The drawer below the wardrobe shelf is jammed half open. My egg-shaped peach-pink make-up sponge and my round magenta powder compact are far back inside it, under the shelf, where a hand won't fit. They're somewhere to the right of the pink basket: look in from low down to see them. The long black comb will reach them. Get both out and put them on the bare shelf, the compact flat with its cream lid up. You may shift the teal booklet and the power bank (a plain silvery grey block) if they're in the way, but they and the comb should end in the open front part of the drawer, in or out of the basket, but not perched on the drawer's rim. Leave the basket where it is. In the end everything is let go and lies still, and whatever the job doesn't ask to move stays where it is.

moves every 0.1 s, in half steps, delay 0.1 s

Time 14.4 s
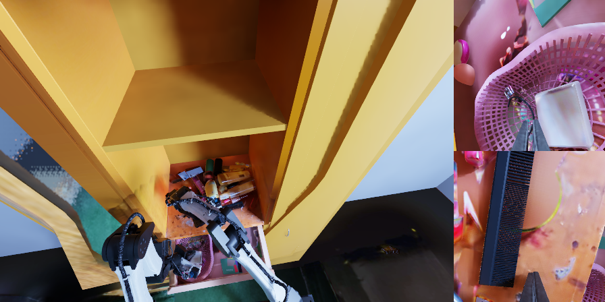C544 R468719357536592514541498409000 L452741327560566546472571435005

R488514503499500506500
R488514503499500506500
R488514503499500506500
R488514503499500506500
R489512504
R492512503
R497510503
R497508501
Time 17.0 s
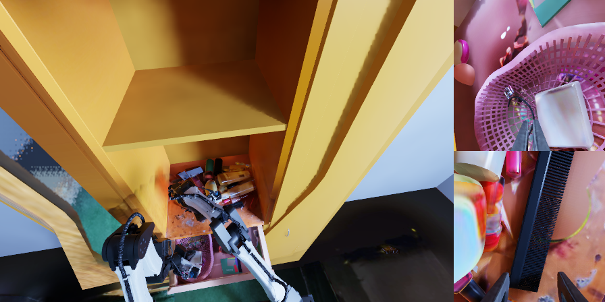C544 R468717365533593517549499413056 L452741327560566546472571435005

R505492522506494496500
R503490512506496496500
R502488505504498495500
R504486500502498495500
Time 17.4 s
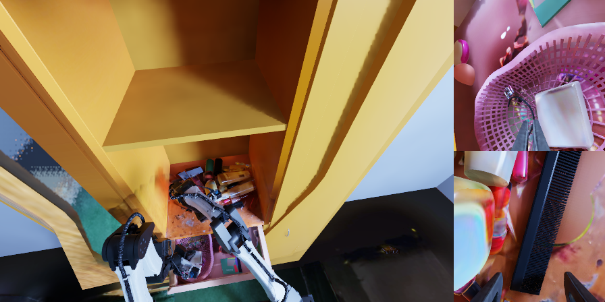C544 R469716365533593518550499414059 L452741327560566546472571435005

R504484495502498495500
R505486494501498494500
R507486494501498494500
R511486496501500494500
R508486497501500494500
R508486497501500494500
R508488497501498494500
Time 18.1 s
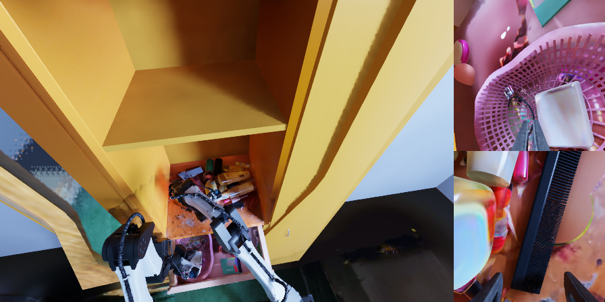C544 R468716366532593518550500414059 L452741327560566546472571435005

R511492496501500494500
R511492496501500494500
R511492496501498494500
R511494496501498494500
R509492495501498494500
R509492495501498494500
R508490497501500494500
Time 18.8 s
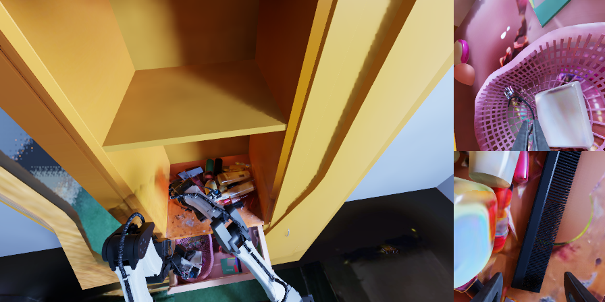C544 R468715365532593518550499414059 L452741327560566546472571435005

R508490497501500494500
R508490497501500494500
R508492497501500494500
R510492498501500494500
R508494497502498495500
R508494497502498495500
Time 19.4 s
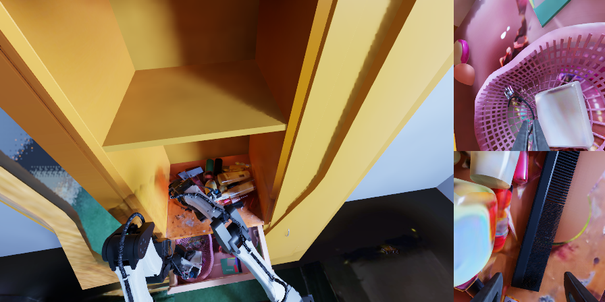C544 R469715365533593518550499414059 L452741327560566546472571435005

R508494497502500495500
R505492498
R504492500
R504492500
R507512499501498494500
R508534497500498491500
R510546493496498489500
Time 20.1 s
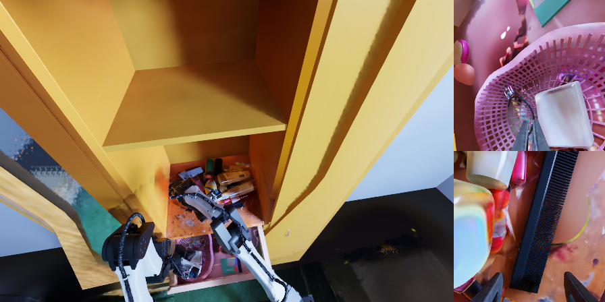C544 R469716365534593517550498414059 L452741327560566546472571435005

R510554491494498489500
R509538491499498488500
R500500500500500500500
R500500500
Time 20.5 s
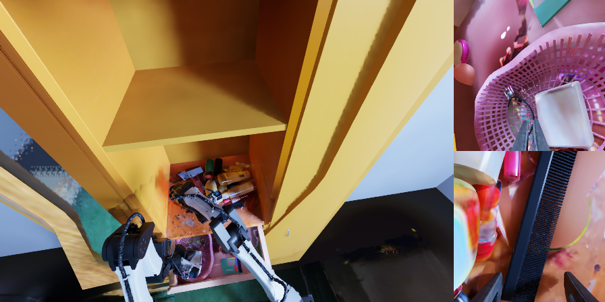C544 R470719364536592516551495414059 L452741327560566546472571435005

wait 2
R496500489503500497485
R494500480508502492485
R501498474507502490491
R504492467506502487500
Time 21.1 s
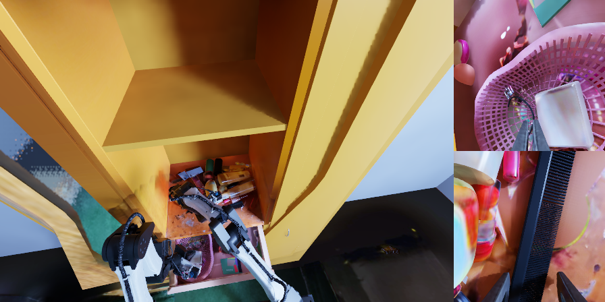C544 R470719364538590519550497414045 L452741327560566546472571435005

R505492469500502491500
R503492469499504493500
R505492465499504493500
R506494461500506491500
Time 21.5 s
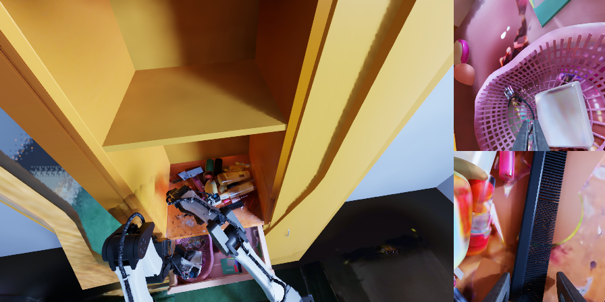C544 R470719362542588521549498413045 L452741327560566546472571435005

R507496459499504488500
R506496463495504491500
R508494466492502494500
R506498476493502497500
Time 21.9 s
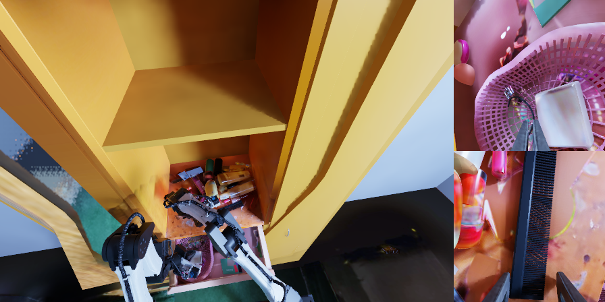C544 R469719360544587522548498412045 L452741327560566546472571435005

R506502487494504499500
R504504491493504501500
R504504491493504501500
R502504490493502501500
R502504490493502501500
R502504490493502501500
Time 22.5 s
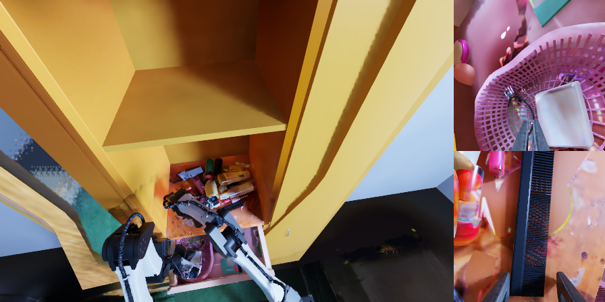C544 R469719360544587522548498412045 L452741327560566546472571435005

R503504488493502501500
R501504487493502501500
R503504488493502501500
R502504490493502501500
R503504488493502501500
R503504488493502501500
R501504487493502501500
R503504488493502501500
R502504490493502501500
R504504486495504502500
R504502486494506504500
R505502483495508506500
R505502483495508506500
R505502483495508506500
R503502484493506506500
R504504486493502501500
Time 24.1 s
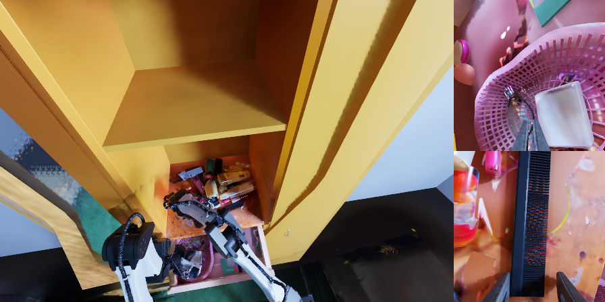C544 R469719359543587522546500411045 L452741327560566546472571435005

R503508488494500499500
R503508488494500499500
R503508488494500499500
R503508488494500499500
R503508488494500499500
R503508488494500499500
R503508488494500499500
R503508488494500499500
R503508488494500499500
R505508489494500499500
R504508491
R504506491
R504506491
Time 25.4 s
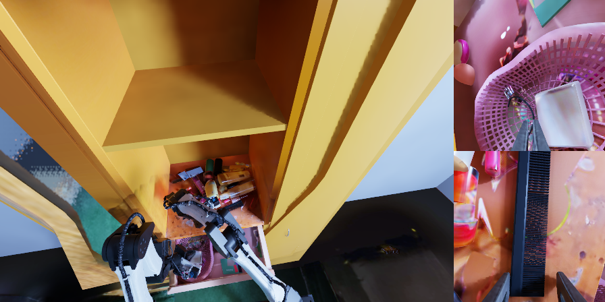C544 R469719359543587522546500411045 L452741327560566546472571435005

R504506491
R504506491494500499495
R504506491494500499495
R505506489494500499490
R505506489495500498490
R505506489494500499490
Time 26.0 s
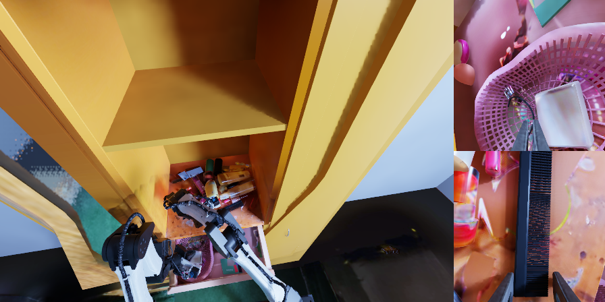C544 R469719359543587522546500411033 L452741327560566546472571435005

R505506489494500499490
R505506489494500499495
R505506489494500499495
R505506489494500499495
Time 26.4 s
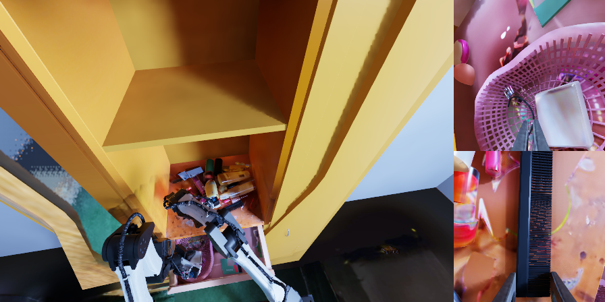C544 R469719359543587523546500411032 L452741327560566546472571435005

R503506488494500499505
R503506488494500499500
R505506489494500499500
R505506489494500499500
R505506489494500499500
R503506488494500499500
R502506490494500499500
R503506488494500499500
R504506491494500499500
R505506489494500499500
R504506491494500499500
R503506488494500499500
R503506488494500499490
R502504490494500499490
R512474468494500499490
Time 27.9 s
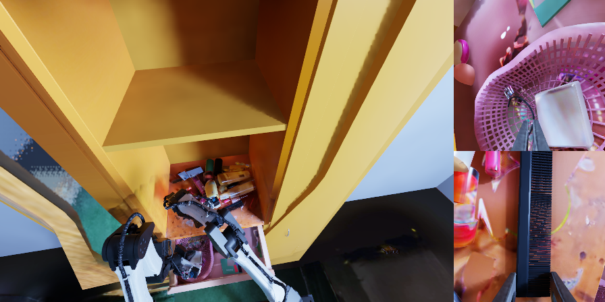C544 R469719359543587523546500411032 L452741327560566546472571435005

R521442448494500499490
R528430427494496499490
R520420426500492504490
R509416441507490510490
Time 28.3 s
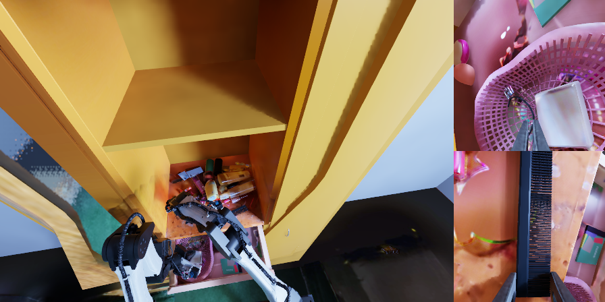C544 R476717348548586514547488412032 L452741327560566546472571435005

R499424449515486515490
R497442448516484518490
R501458439514480517490
R490464463515484520490
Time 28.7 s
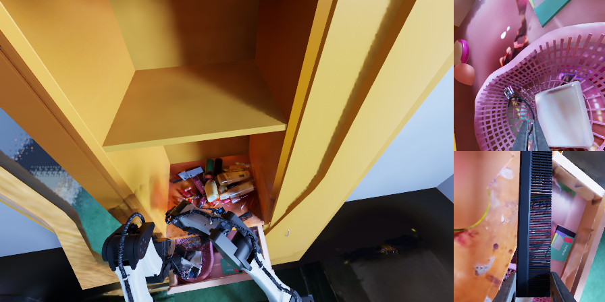C544 R481712335547587516553487416032 L452741327560566546472571435005

R485464465514482522490
R488466462514480522490
R497466444513476519490
R487464459513480519490
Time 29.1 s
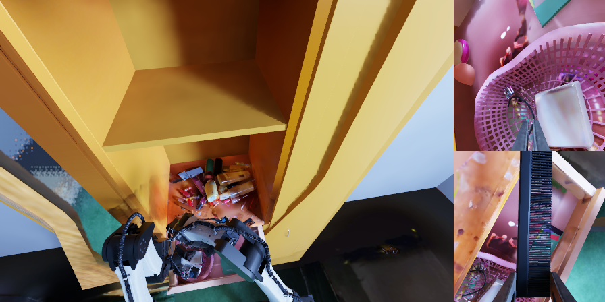C544 R484712324543588519561488421032 L452741327560566546472571435005

R485466460513480521490
R489470456513480521490
R501472439509476519490
R491470457509480519490
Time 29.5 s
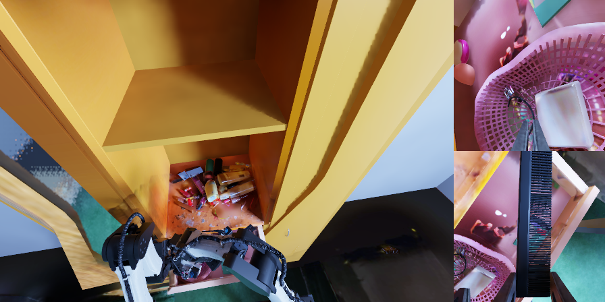C544 R487711313539589524569489428032 L452741327560566546472571435005

R490476458508476521490
R494488456508472521490
R497490462508474517490
R490498467507466518490
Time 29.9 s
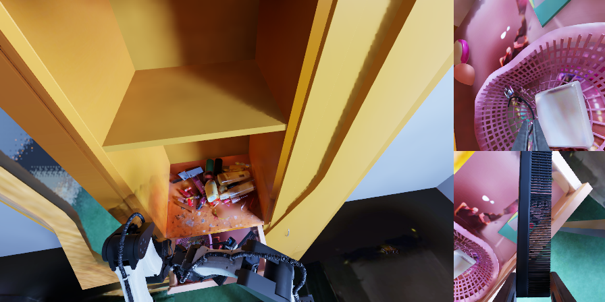C544 R491712303534590527578490438032 L452741327560566546472571435005

R488508477505460522490
R495520476502452521490
R490524478502446521490
R480526482501444522490
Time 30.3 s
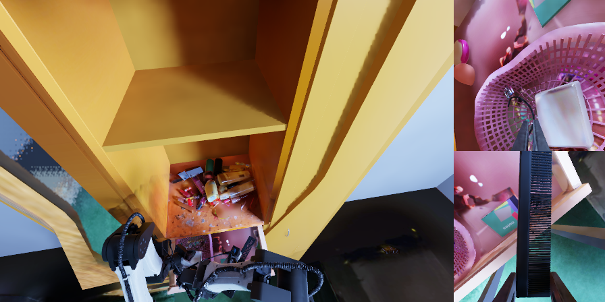C544 R496718297527592529588488455032 L452741327560566546472571435005

R478528481502442525490
R473528488502442525490
R470526493501442527490
R463518519507442527490
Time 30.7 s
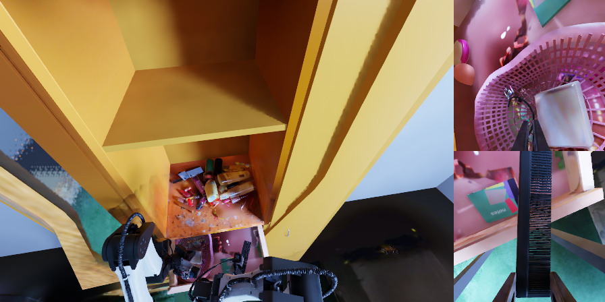C544 R502726293518593531597488481032 L452741327560566546472571435005

R458510540512442527490
R449500569519440526490
R449492591524442526490
R442482601526448525490
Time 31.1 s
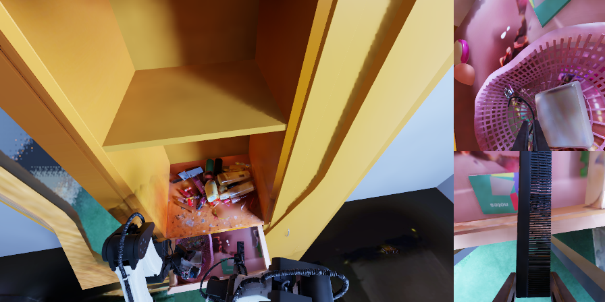C544 R504732297507594532599491506032 L452741327560566546472571435005

R435472598528456526490
R430466587527464523490
R433464577525474522490
R440464565522484521490
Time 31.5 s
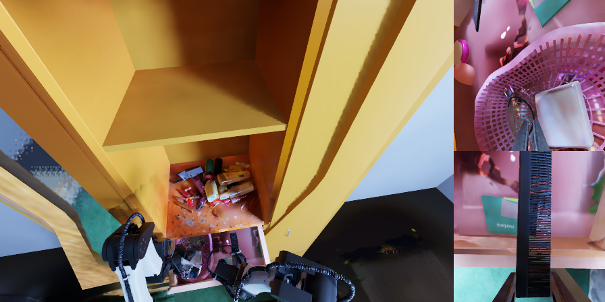C544 R502732306499593536597493522032 L452741327560566546472571435005

R445466559518490519490
R447466555518494519490
R445466554516496518490
R442462555518498519490
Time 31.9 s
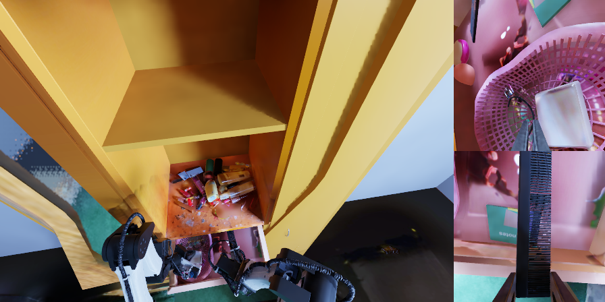C544 R502732309497593537596493526032 L452741327560566546472571435005

R441460559518498519490
R444460558520500520490
R446464553518500519490
R449464545518500519490
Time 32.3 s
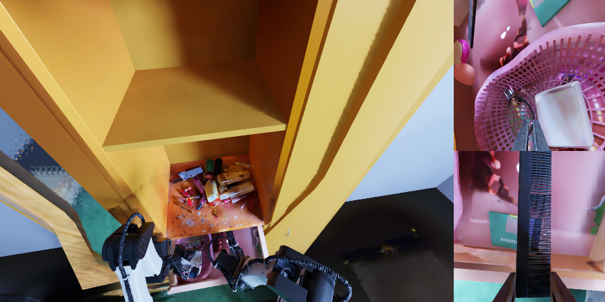C544 R501731312497593537596493526032 L452741327560566546472571435005

R450464543518500519490
R450464543517500521490
R450464543517502521490
R451464542517502521490
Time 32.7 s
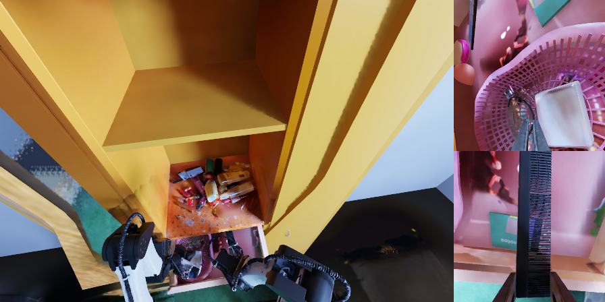C544 R501731312496593537596493527032 L452741327560566546472571435005

R451464542518502519490
R451464542518502519490
R451464542518502519490
R451464542518502519490
R451464542518502519490
R457468538516502518490
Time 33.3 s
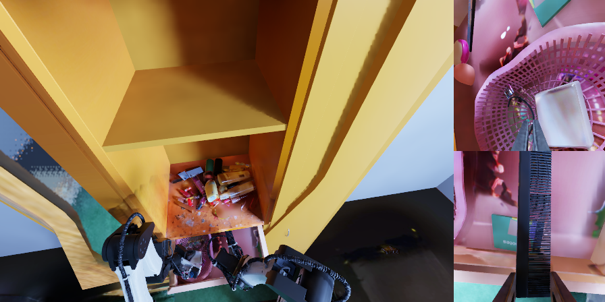C544 R498730314493592539596496527032 L452741327560566546472571435005

R474476528514502513490
R489484519510502507490
R494488513507502503490
R497488512507502503490
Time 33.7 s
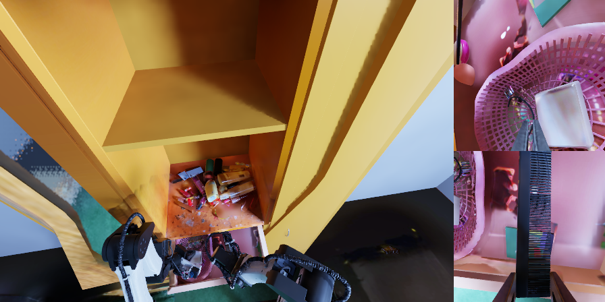C544 R495728315490591541596499527032 L452741327560566546472571435005

R497488512507502503490
R497488512507502503490
R497488512507502503490
R497488512507502503490
R497490512505500502490
R497490507
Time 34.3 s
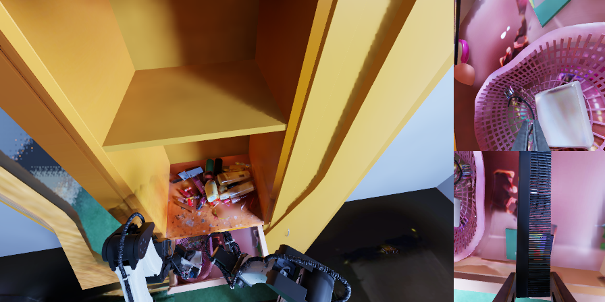C544 R495728316490590543597499526032 L452741327560566546472571435005

R498492505
R497494503
R497494503
R497494503
R497494503
R497494503
R497496503
R497496501
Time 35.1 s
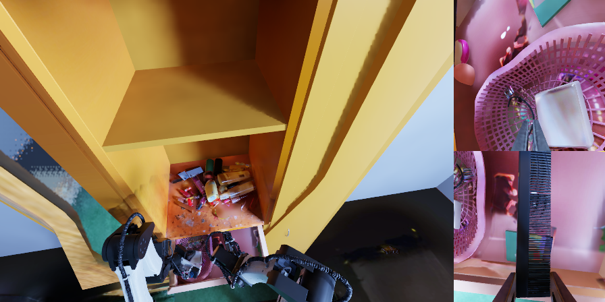C544 R495727317489590543596499526032 L452741327560566546472571435005

R499496502
R499496502
hold
hold
hold
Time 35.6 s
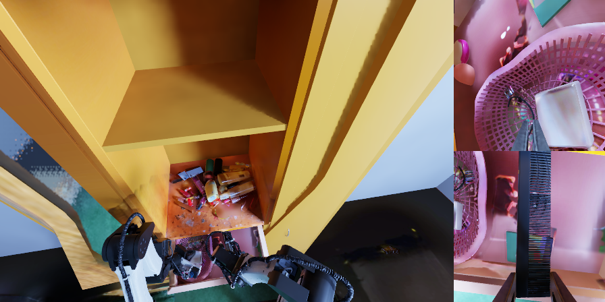C544 R494727317489589544596499526032 L452741327560566546472571435005

R497500512
R494500524502502501490
R487500544
R479502556
R477508562
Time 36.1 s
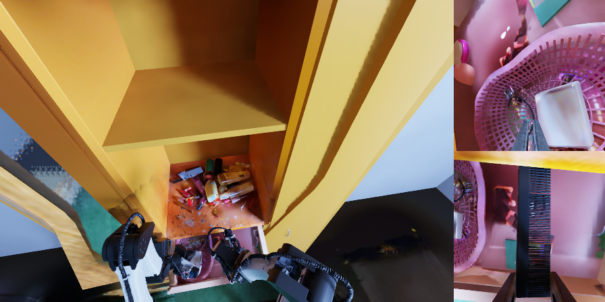C544 R494726323490589545597499523032 L452741327560566546472571435005

R470508563
R468510562497494501490
R466510562497494501490
R470510548495492502490
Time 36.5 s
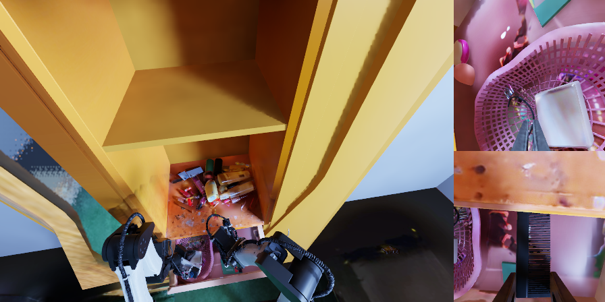C544 R492726334492589546597497522032 L452741327560566546472571435005

R476512535495492502490
R486514511486494498490
R495516496478496495490
R496516489473496492490
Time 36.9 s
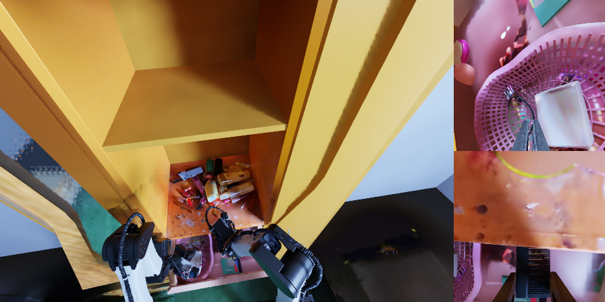C544 R490726339492590543597497524032 L452741327560566546472571435005

R498516486470496493490
R491502470473498497490
R488488453476498500490
R499494428472498499490
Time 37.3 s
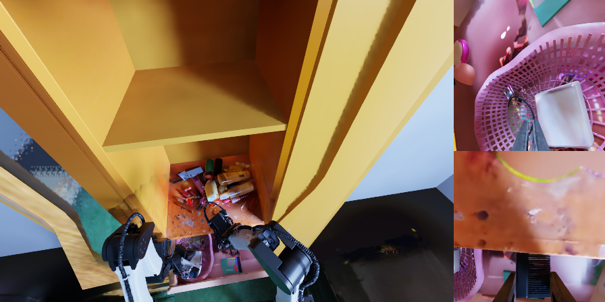C544 R490725338494593535597497524032 L452741327560566546472571435005

R513500407468498494490
R521506393464500493490
R532514383461502489490
R539518377460502487490
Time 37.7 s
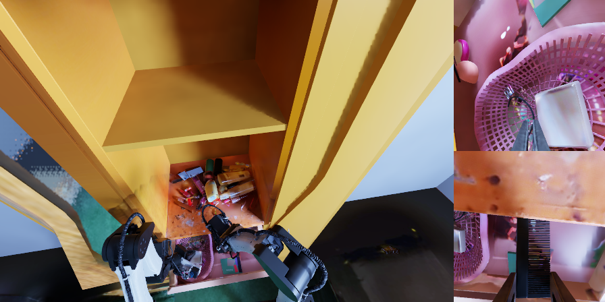C544 R490723330494596528597498526032 L452741327560566546472571435005

R545518374458504486490
R544516373458504486490
R546514372456504485490
R546512372457504483490
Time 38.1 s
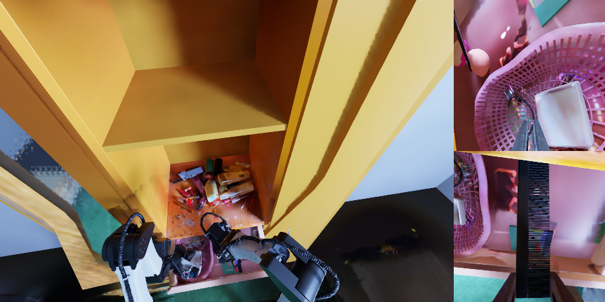C544 R493722318497598517596499527032 L452741327560566546472571435005

R549512371455504482490
R550510373456506480490
R553510375456506480490
R548512392463506484490
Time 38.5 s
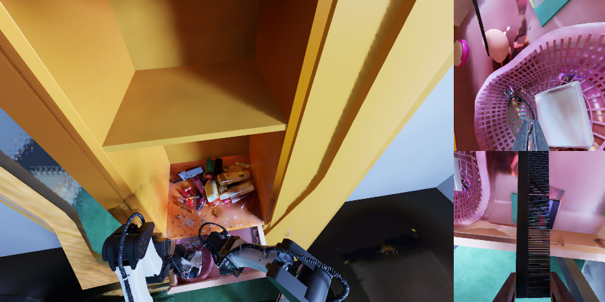C544 R494722306499600506596499528032 L452741327560566546472571435005

R542516409471506487490
R537504436492506492490
R533492456512506497490
R535492476529510500490
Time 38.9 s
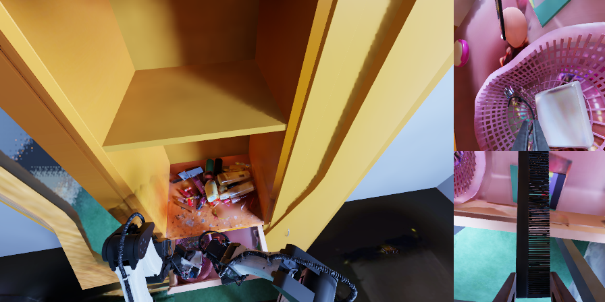C544 R496721299498600504596500528032 L452741327560566546472571435005

R538500497539514502490
R550528525538522499490
R555544549536526498490
R543540546527522499490
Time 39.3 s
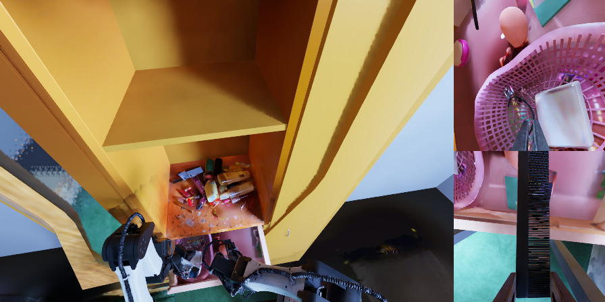C544 R502722300497597524597497524032 L452741327560566546472571435005

R540546548528518497490
R540554548530514496490
R539550535522512495490
R523536543519508497490
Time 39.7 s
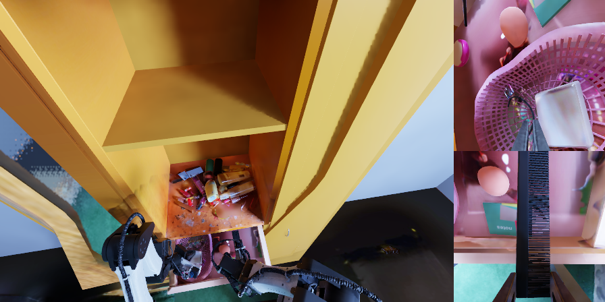C544 R508729307500593537599494514032 L452741327560566546472571435005

R497518551517504505490
R491516549513502506490
R494514537508498501490
R494512528
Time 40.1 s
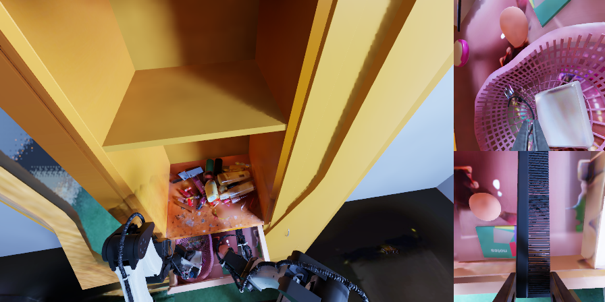C544 R506729316497589545599498510032 L452741327560566546472571435005

R494510524501496498490
R491508520
R490506517
R490506513497494501490
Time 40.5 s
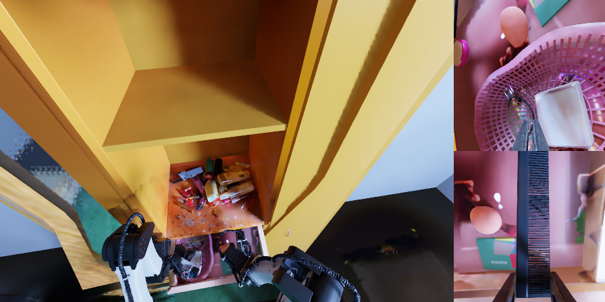C544 R506729320497588547599498510032 L452741327560566546472571435005

R491510511496496500490
R490510509496496500490
R487512505493494501490
R489512500493494501490
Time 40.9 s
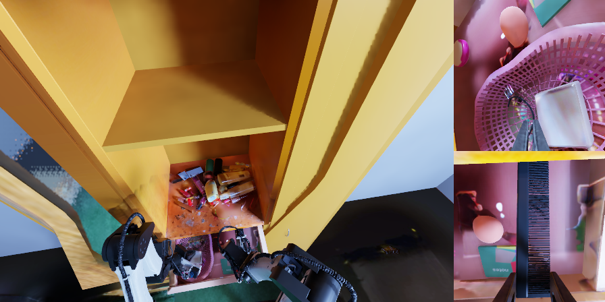C544 R505728323496588548599498511032 L452741327560566546472571435005

R494514495493496501490
R493516490491496500490
R495516491491496500490
R495516491492498499490
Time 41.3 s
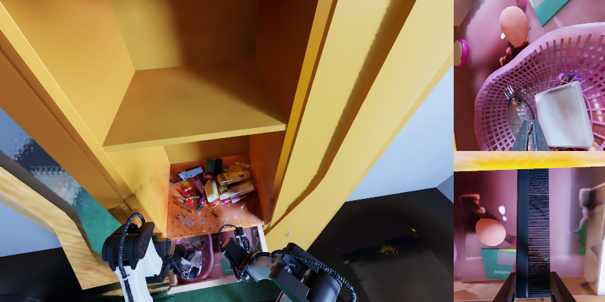C544 R504728324495588548599499511032 L452741327560566546472571435005

R495514491492498499490
R495514491494498499490
R496514489492498499490
R497516488492498499490
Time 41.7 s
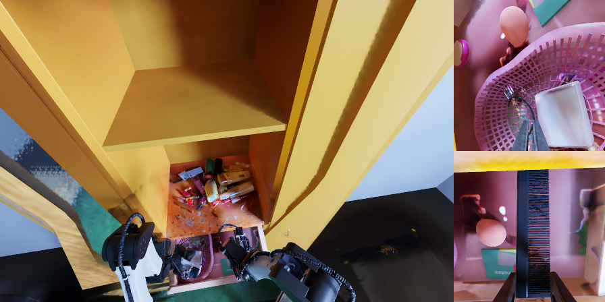C544 R504728324495588548599499511032 L452741327560566546472571435005

R497516488492498499490
R497516488492498499490
R497516488492498499490
R497516488492498499490
R498512490493498501490
R496506494
R497504497
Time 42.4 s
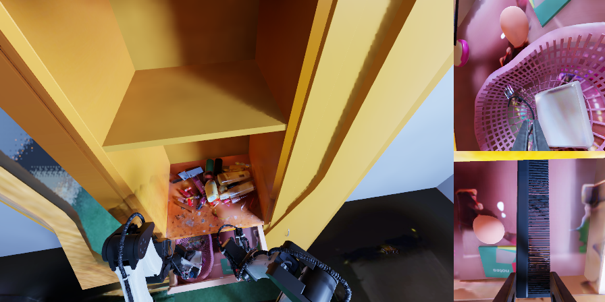C544 R504730323496589546599499512032 L452741327560566546472571435005

R497502497
R497502497
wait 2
R498494510504500502490
R496484520507502503490
R494476528509500504490
R494468537513500506490
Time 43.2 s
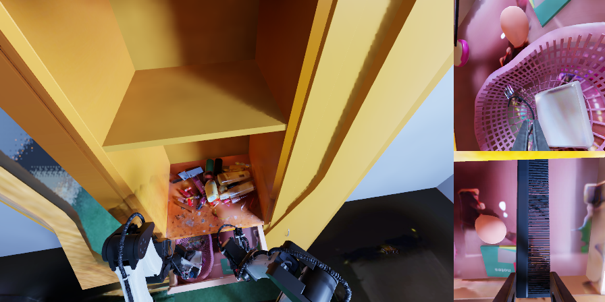C544 R504729324495589546599499512032 L452741327560566546472571435005

R497482547508500501490
R495494555503498499490
R489498565
R489504565
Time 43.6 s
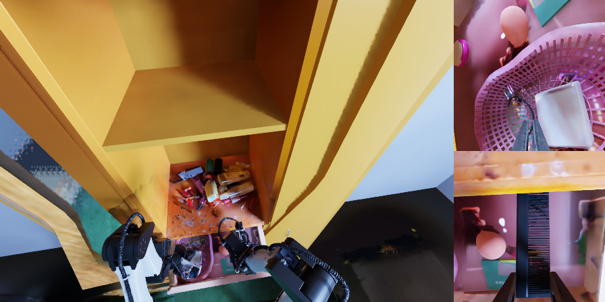C544 R504728332496588548600499509032 L452741327560566546472571435005

R488502562500494500490
R489500565502494501490
R489500554500494500490
R492500542500494500490
